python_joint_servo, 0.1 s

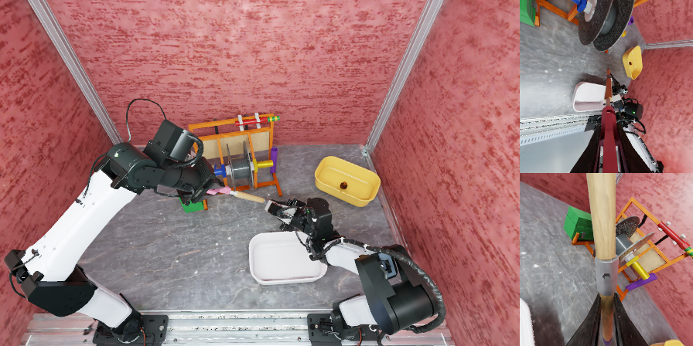R joints 19 80 24 41 -27 -43, 333 -112 151, 67 70 -25, 68 -45 58, 16. L joints -40 89 111 -74 13 -72, 261 41 343, 31 -55 -77, 37 -68 63, 20. Camera -131 -60 883, 63 -1 -77, -1 -100 0
right.servo_j([0.323, 1.399, 0.416, 0.714, -0.467, -0.755])
right.gripper.move(0.016)
left.servo_j([-0.697, 1.559, 1.945, -1.297, 0.227, -1.264])
left.gripper.move(0.020)

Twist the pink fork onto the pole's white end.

right.servo_j([0.321, 1.395, 0.418, 0.705, -0.479, -0.744])
right.gripper.move(0.000)
left.servo_j([-0.702, 1.558, 1.948, -1.291, 0.229, -1.270])
left.gripper.move(0.007)
